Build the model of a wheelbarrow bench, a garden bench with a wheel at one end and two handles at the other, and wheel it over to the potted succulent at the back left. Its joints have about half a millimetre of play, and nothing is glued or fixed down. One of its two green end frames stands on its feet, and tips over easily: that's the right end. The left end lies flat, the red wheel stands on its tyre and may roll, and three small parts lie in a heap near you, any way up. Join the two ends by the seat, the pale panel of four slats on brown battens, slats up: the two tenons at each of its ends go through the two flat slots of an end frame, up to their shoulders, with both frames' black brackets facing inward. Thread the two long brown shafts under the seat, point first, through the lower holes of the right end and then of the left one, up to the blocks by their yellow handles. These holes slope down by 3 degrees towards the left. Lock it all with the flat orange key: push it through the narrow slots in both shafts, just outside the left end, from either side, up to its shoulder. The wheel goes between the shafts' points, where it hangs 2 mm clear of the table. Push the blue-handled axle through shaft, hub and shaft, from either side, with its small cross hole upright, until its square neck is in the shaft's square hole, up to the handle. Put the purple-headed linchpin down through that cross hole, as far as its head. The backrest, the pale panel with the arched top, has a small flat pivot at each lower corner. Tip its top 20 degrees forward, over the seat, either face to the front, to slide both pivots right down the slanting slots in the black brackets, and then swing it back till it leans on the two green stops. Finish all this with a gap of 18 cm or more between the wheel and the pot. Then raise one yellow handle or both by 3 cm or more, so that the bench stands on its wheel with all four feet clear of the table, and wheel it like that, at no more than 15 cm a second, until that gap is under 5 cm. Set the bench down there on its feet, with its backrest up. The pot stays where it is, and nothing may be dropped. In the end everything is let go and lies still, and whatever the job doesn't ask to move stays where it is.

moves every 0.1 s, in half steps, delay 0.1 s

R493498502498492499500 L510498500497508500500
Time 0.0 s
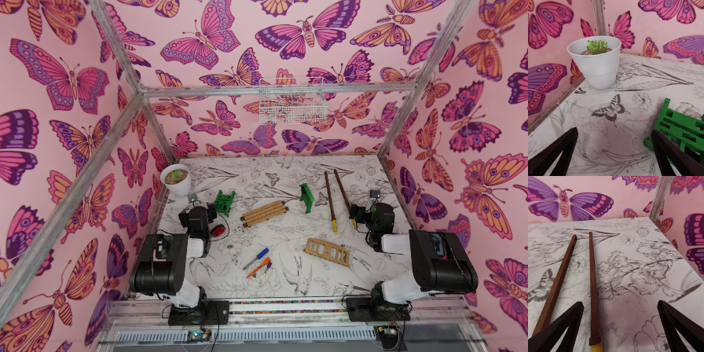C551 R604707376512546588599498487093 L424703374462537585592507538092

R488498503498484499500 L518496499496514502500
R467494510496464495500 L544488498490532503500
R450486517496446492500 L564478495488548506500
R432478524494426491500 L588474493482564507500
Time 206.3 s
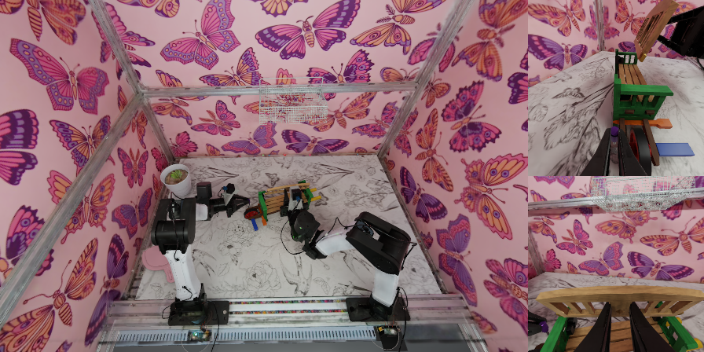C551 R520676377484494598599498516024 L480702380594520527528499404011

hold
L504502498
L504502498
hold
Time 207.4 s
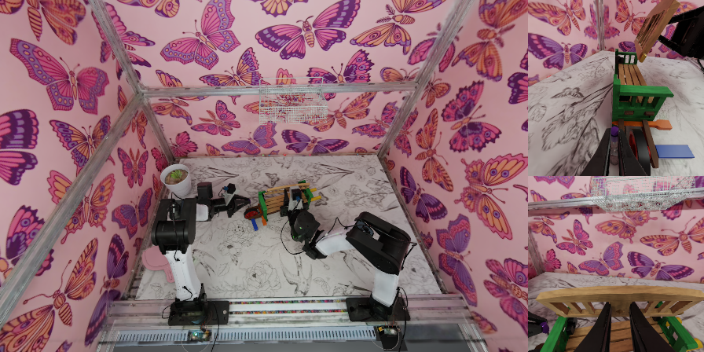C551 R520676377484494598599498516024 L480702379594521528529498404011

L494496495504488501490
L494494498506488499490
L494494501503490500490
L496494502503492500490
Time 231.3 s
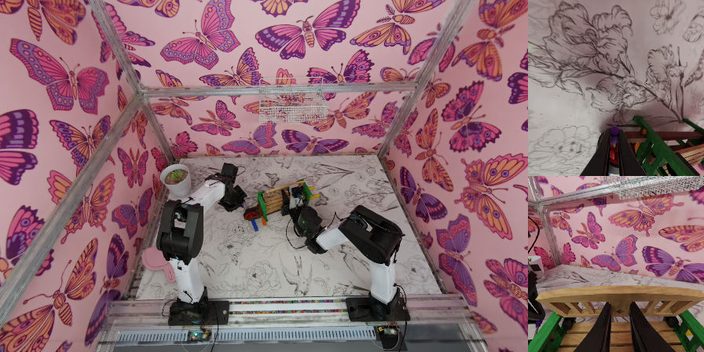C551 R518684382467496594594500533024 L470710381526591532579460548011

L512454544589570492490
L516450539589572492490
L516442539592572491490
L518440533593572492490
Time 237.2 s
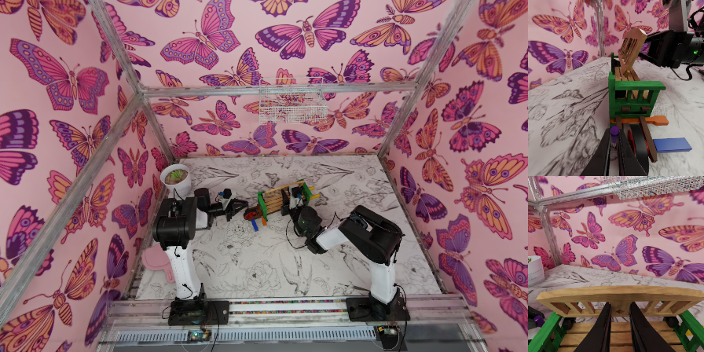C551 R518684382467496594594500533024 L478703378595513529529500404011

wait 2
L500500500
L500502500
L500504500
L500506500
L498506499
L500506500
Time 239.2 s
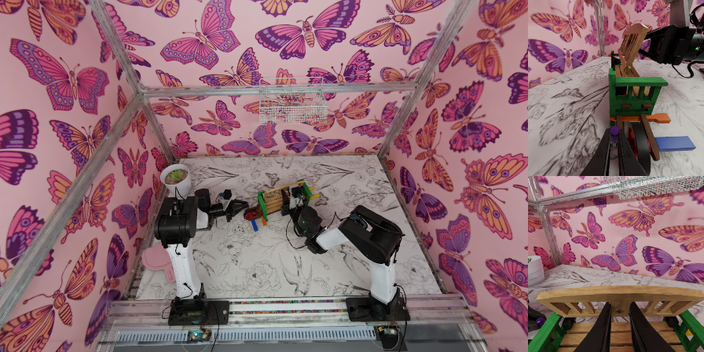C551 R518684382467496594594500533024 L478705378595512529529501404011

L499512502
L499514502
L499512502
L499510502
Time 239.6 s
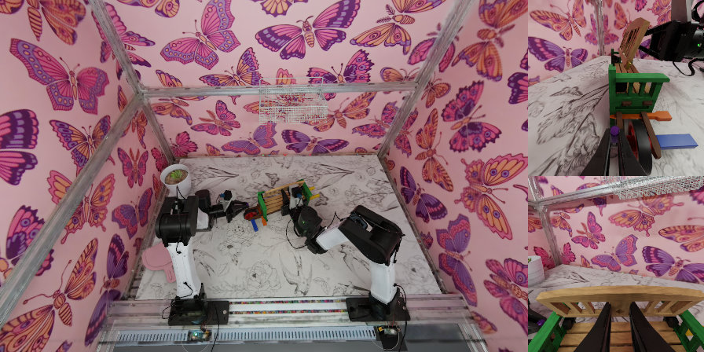C551 R518684382467496594594500533024 L478707378595513529529500404011

L500508503
L500508503
L500506503
L500504503
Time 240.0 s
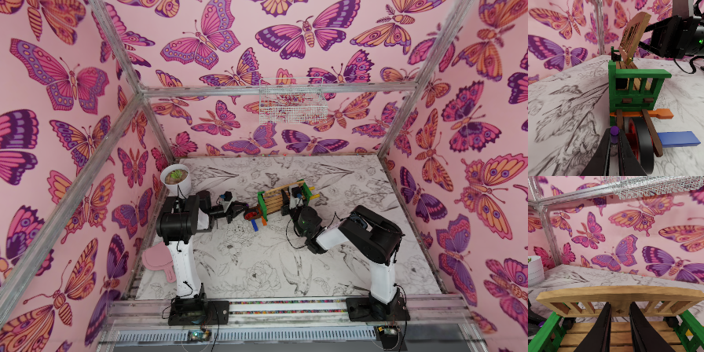C551 R518684382467496594594500533024 L478709378595512529529500404011

hold
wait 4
L500502503
L500504503
hold
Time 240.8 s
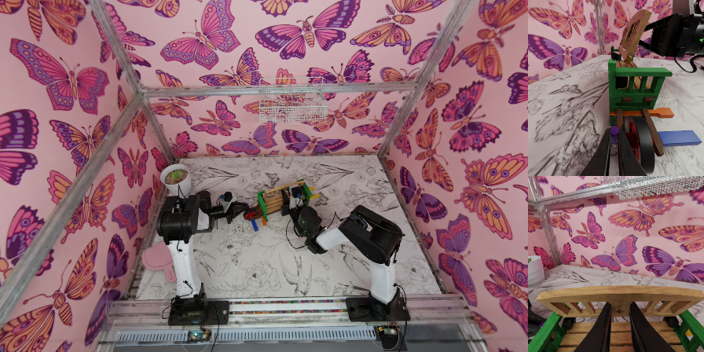C551 R518684382467496594594500533024 L479709378595512529529501404011

hold
L499502502499500502514
L499502502499500502508
L499502502497500500506
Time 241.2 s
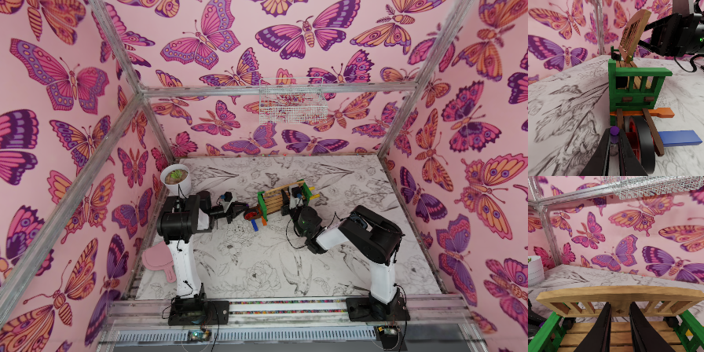C551 R518684382467496594594500533024 L479709378595512528528501404020

hold
hold
hold
hold
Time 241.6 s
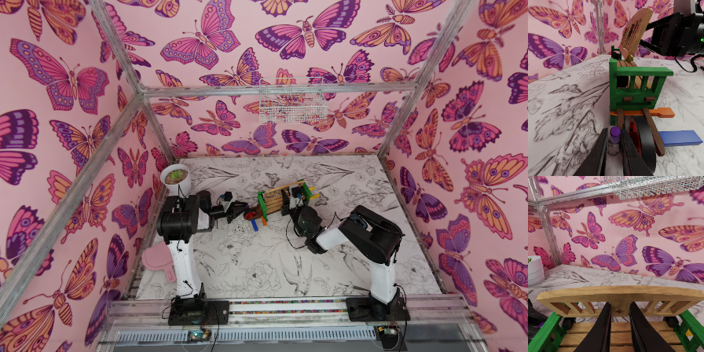C551 R518684382467496594594500533024 L479709378595513528528500404018

hold
hold
L496492502
L492484501502498501500
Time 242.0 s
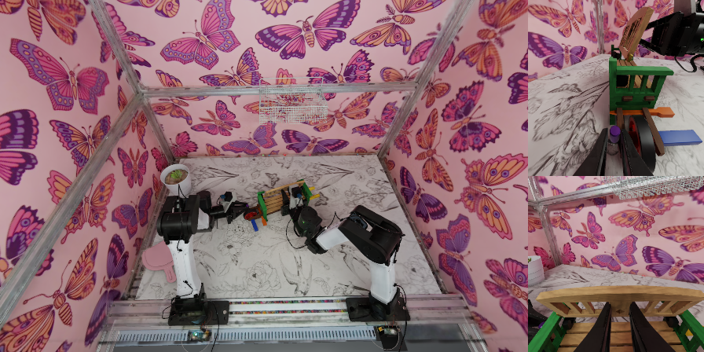C551 R518684382467496594594500533024 L479710378595513528528499404018

L490466500
L487446498
R499502502 L480420497
R499502502501500498490 L475414496
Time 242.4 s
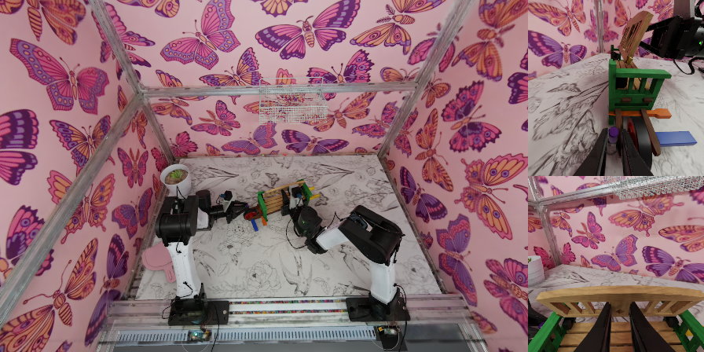C551 R518684382467496594594500533024 L478706378595514528529499404018

L479432494
R499506502 L482446491
R498506503 L484458485498502496500
R498504503 L482456487
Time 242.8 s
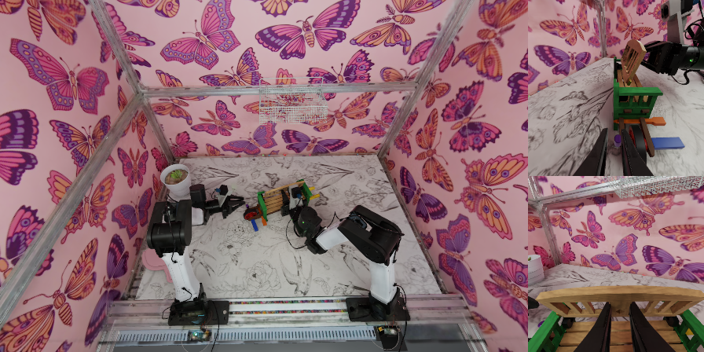C551 R518685383467497594594499533024 L475698378594514530530499405018

R498498503503500500490 L484454488
R498492503 L488458489
R499494504 L490460490
R498496506 L489462492
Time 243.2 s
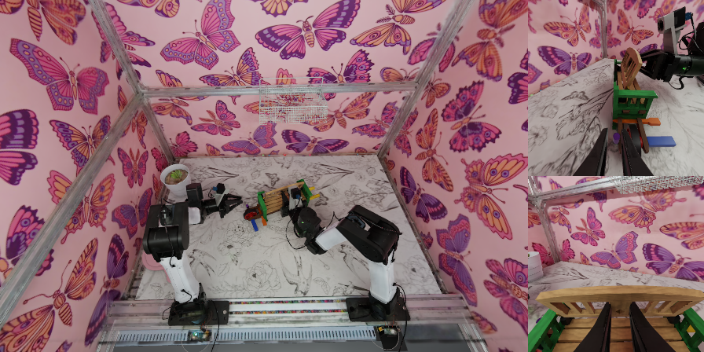C551 R518687383466498594594499534024 L473695377594514530531498405018

R498498506 L487460490
R496496505 L489464492
R496492505 L493468492504502498500
R495492506 L498472493504504498500
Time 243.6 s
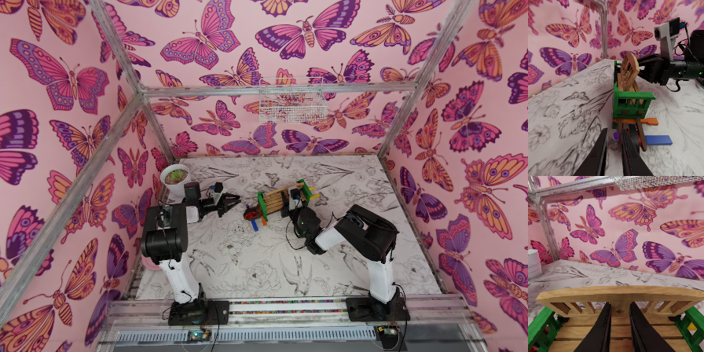C551 R518688383467499594594498533024 L471693377594514530531498405018

R495492506 L498474493505502496500
R495494506 L496472495507502498500
R495492506 L496472495507502498500
R495492506 L498478493507502498500
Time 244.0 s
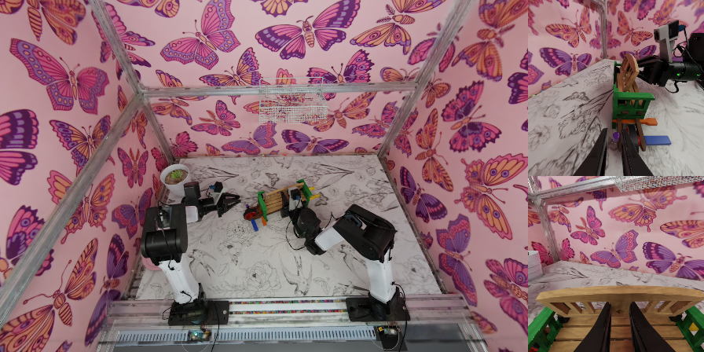C551 R518689383466497594594499534024 L471691377594514530531499405018

R495492506 L499488494
R495492506 L500498497
R496494505
R499494502 L500504497
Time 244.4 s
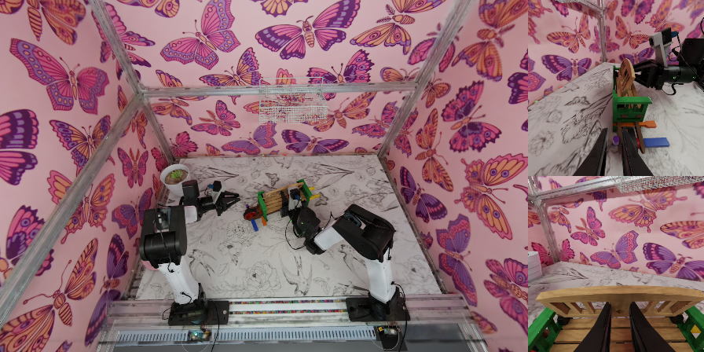C551 R517688384467497594594499533024 L471689376595512530530501405018

R500496500 L500504497
L501504498
hold
hold
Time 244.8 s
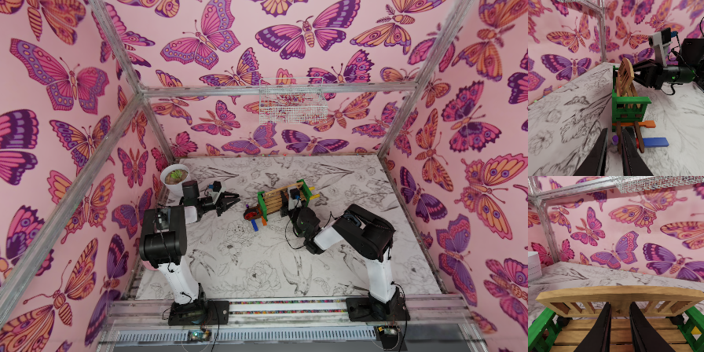C551 R517688384466497594594498533024 L471690376595512530530500405018

hold
hold
hold
hold
hold
hold
R502500501
R502500501499500502490
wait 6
R499502502
hold
hold
hold
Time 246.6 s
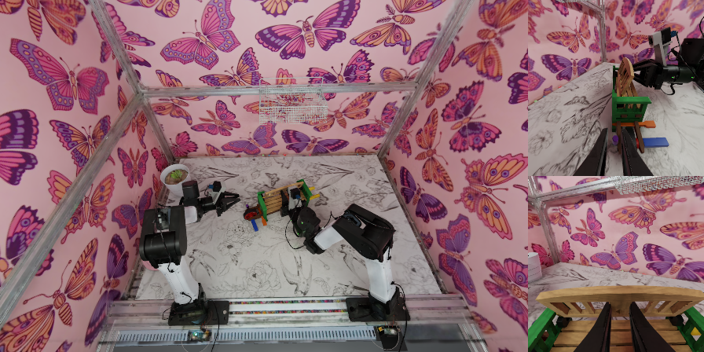C551 R517688384466496594594499533024 L471690376595512530530500405018

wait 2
R499506502
R499510502
R498514503
R499516504
R500512503
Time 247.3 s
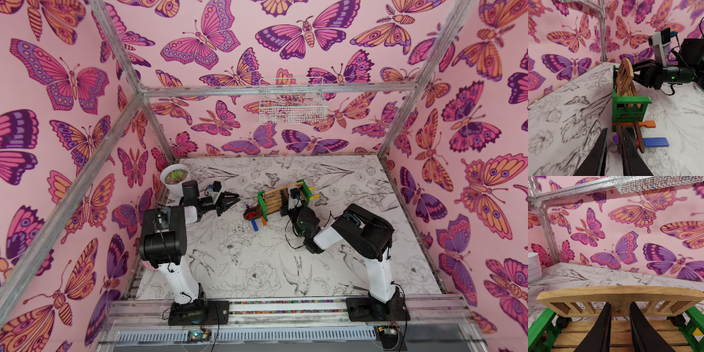C551 R517689384466497594594499534024 L471690376595512530530500405018

R500508500
hold
hold
hold
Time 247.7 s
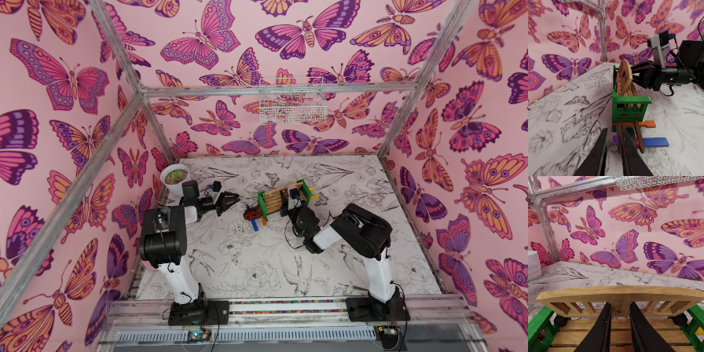C551 R517689385466497594594499534024 L471690376595512530530500405018

hold
hold
hold
hold
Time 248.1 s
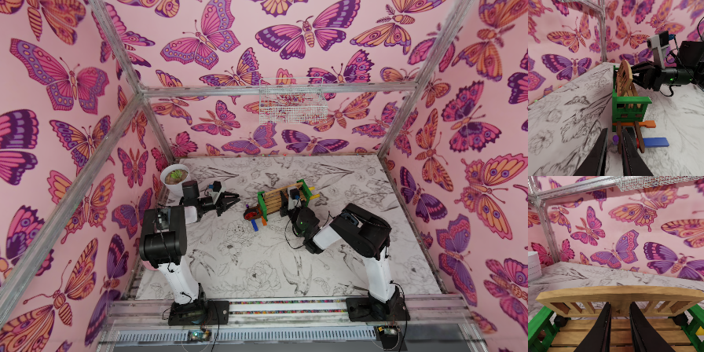C551 R517690385466496594594499534024 L471690376595512530530500405018

hold
R500502500
R500504503
R500508503
R499512504
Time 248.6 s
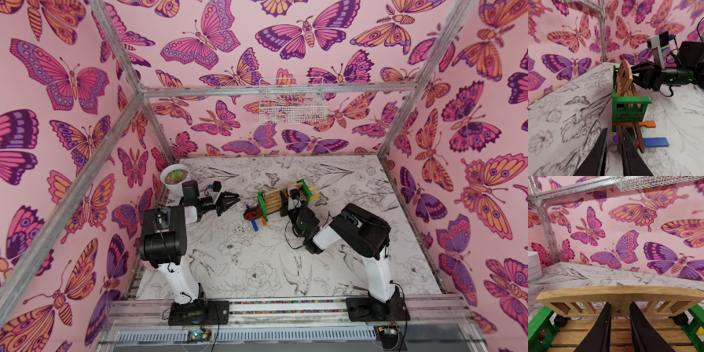C551 R517690385466496594594499534024 L471690376595512530530500405018

R499514504
R499514504
R499510504
R500508503
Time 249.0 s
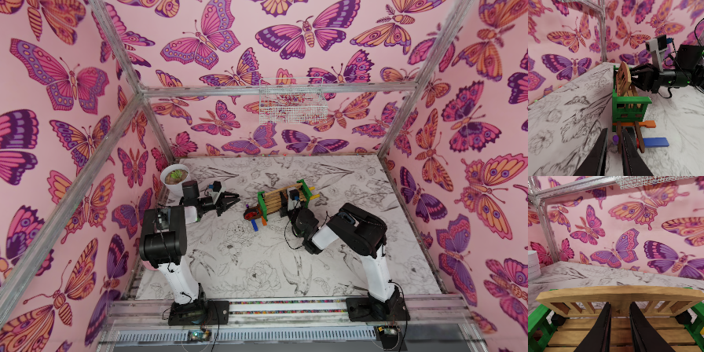C551 R517692385466496594594500534024 L471690376595512530530500405018

R500506503
R502504501
hold
hold
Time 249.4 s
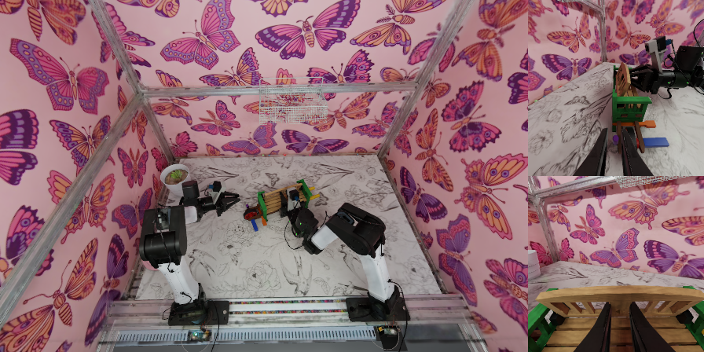C551 R517692385466496594594500534024 L471690376595512530530500405018

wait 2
R502504501
R499506502
R499506502
R499506502
R500506500
R500506500
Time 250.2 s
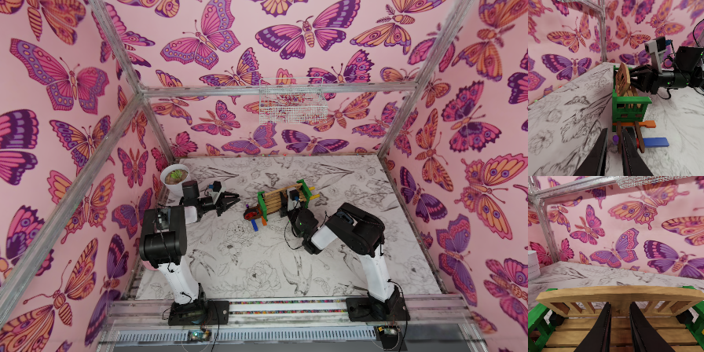C551 R517692386466495594594500534024 L471690376595512530530500405018

R500506500
R500504500
R500506500
R500506500
R500504500
R500504500
R500504500
R500504500
R500504500
R500504500
R500504500
R500504500
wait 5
R499502502496500499490
R499502502492500497490
R499500504484500495490
R498500506474500491490
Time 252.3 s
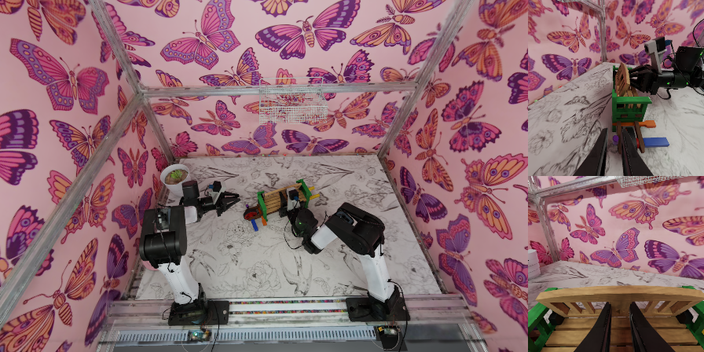C551 R516692386466497594594499534024 L471690376595512530530500405018

R497500508466500489490
R497500510461500486490
R497502510458498486490
R498502509456498485490
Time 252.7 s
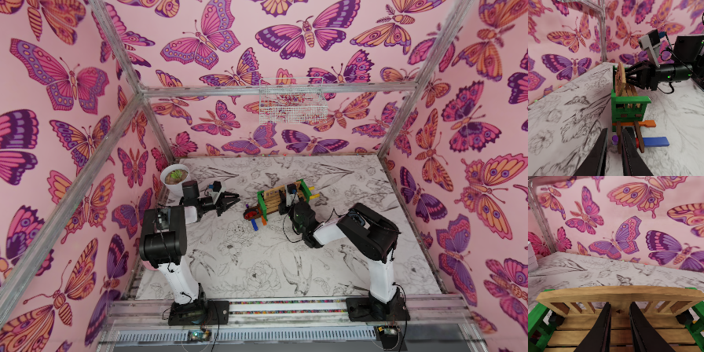C551 R516692388467515593594499534024 L471690376595512530530500405018

R498504506456498485490
R498504503456498485490
R500506500459498484490
R501506496461498486490
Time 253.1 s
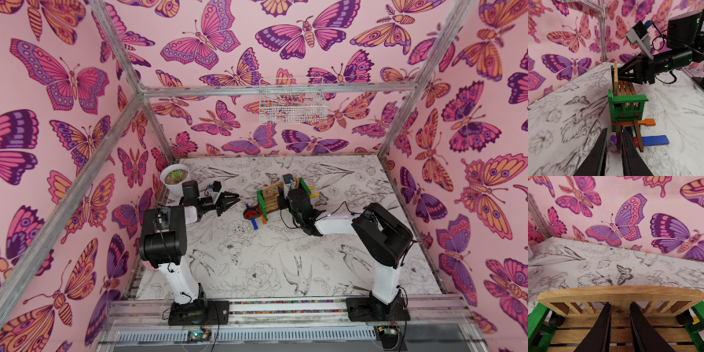C551 R515692391468535588594499534024 L471690376595512530530500405018

R502506491468498489490
R504506488474498491490
R505506486484498495490
R504504485488498496490
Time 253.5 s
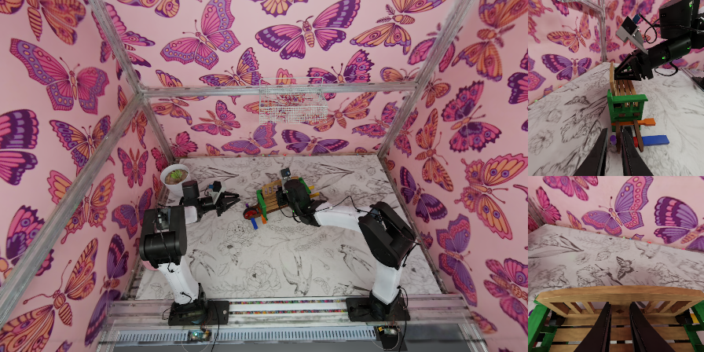C551 R514692391470547583594499534024 L471690376595512530530500405018

R504502488492498497490
R503502490494498498490
R503502490
R502502491
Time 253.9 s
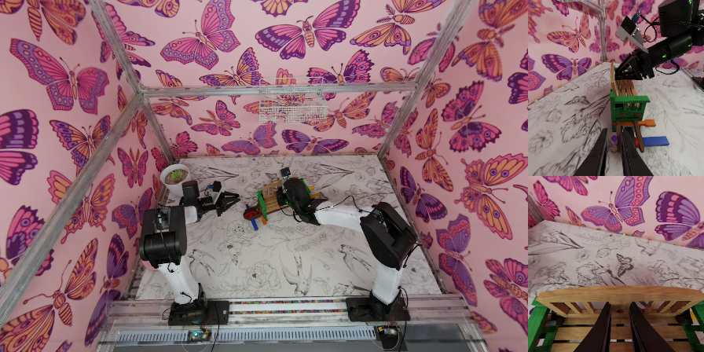C551 R515692391470549582594499535024 L471690376595512530530500405018

R502502494
R501502496
hold
hold
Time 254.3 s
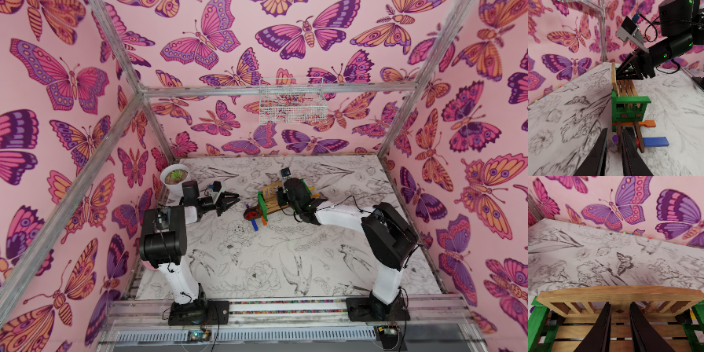C551 R515692390470550581594499535024 L471690376595512530530500405018

R501500498500500500517 L494502495496494502500
R501500498500500500517 L489502492493490502500
R501502498500500500515 L477500480488474506500
R498484506506500505500 L462494474488460509500
R493474512510502507500 L448490469488446513500
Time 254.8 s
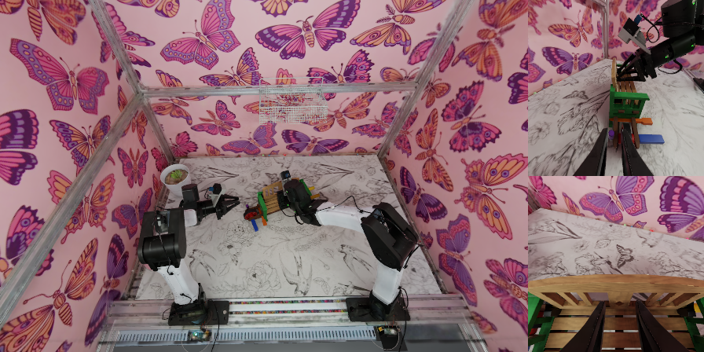C551 R516696388471554579593498536039 L470692371592517537538494408018

R493472512510502507500 L439488474486438515500
R493474512510502507500 L435492476484432518500
R494476511508502506500 L432496477481428518500
R495478506506502505500 L432504474475426516500
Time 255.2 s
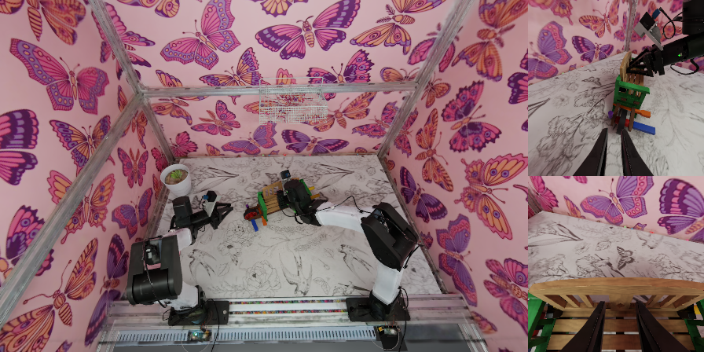C551 R515695389470552580593499536039 L462689364575527560564494423018

R497482500 L430512470472426514500
R500482493 L428520466469424514500
R502480487503500500500 L426526462468424513500
R508472476 L425530456465422514500
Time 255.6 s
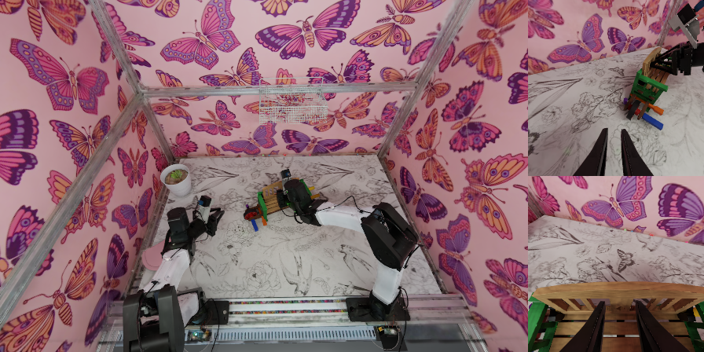C551 R515693389470551581594500535039 L453687358548538579587495450018

R513470462 L425532454463422512500
R527470450498494496515 L426534452464426511500
R541474446496486492515 L426534452466428512500
R565480446492464487523 L436528462473442510500
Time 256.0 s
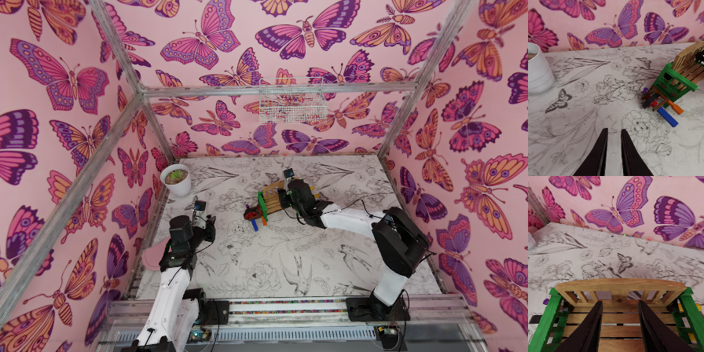C551 R518686384467548582593501537053 L445690351518551584598496481018

R578486449492444481516 L446516472481454508500
R596492455490424477524 L460500487491468506500
R593498450488406473516 L474488498498480506500
R579512442483392472514 L485480504503488502500
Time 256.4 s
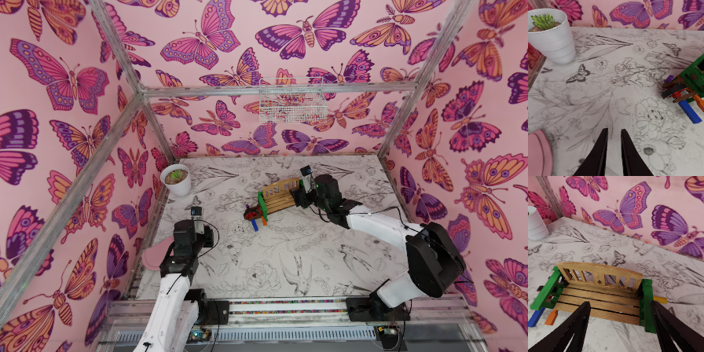C551 R537679382453550573583496556083 L440695347503560580600498497018

R566520435480384473507 L491474508506492502500
R543538452481382478500 L493472510507494500500
R529566472479384482500 L494470511509496502500
R514616498475390484500 L496474509507496500500
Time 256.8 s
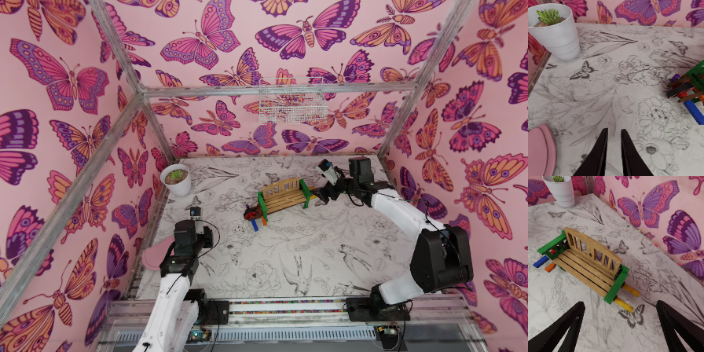C551 R552678385435561546549487586090 L440694347501560580600499500018

R509638512472396487500 L498484506
R504630518474406491500 L499492504
R508614516478414493500 L500496503
R505580494478432499500
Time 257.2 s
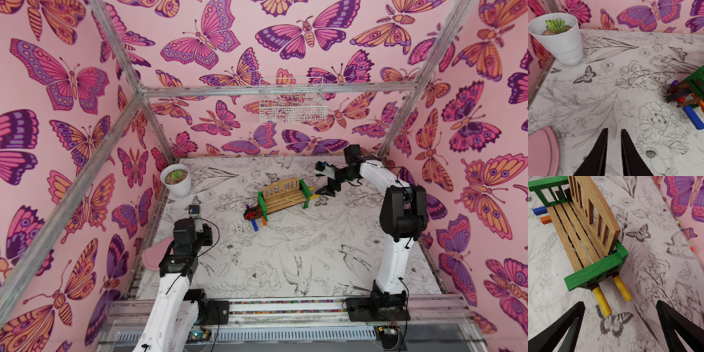C551 R554700399431571512506489599090 L439692348500559581600499501018

R506554472477448500500
R501530446472466504500
R497514440474478505500
R496514442474488505500
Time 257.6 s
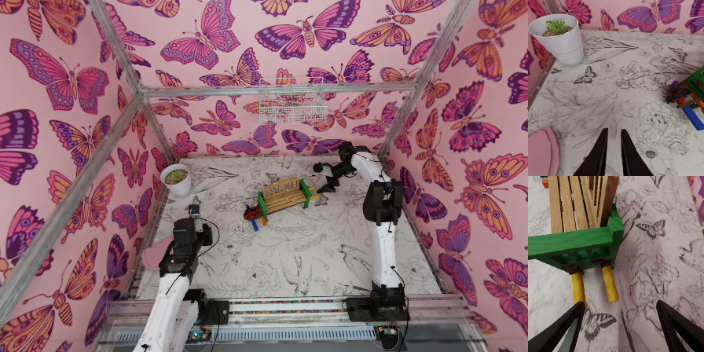C551 R555705403432573500487488598090 L439692348499559581600499501018

R494514451475492506500
R495514456475494506500
R496514459476496505500
R494514465478498506500
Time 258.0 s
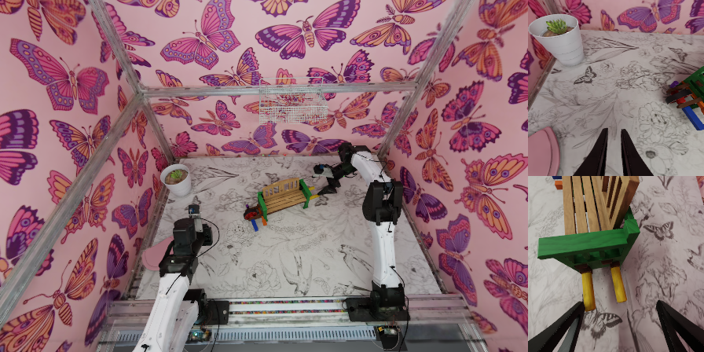C551 R555705400432573495484491598090 L439691348499559581600499501018

R496510472482500504500
R496506479486500505500
R498502486490500503500
R499502492494500501500
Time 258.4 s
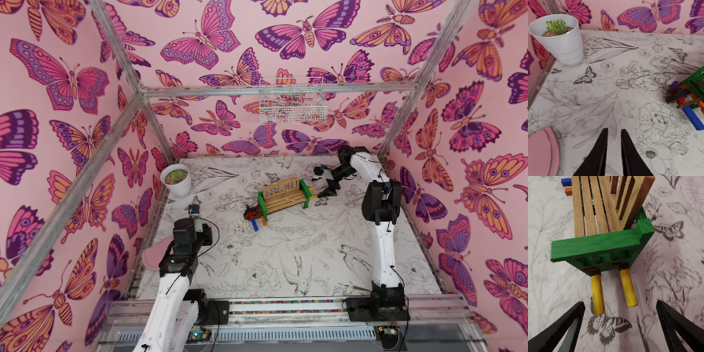C551 R554706397430571490484497599090 L439691348499559581600499501018

R501502496
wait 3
R497502500501498498500
R491504498
R487510498500494497500
R484514495501490496500
R481520496499488494500
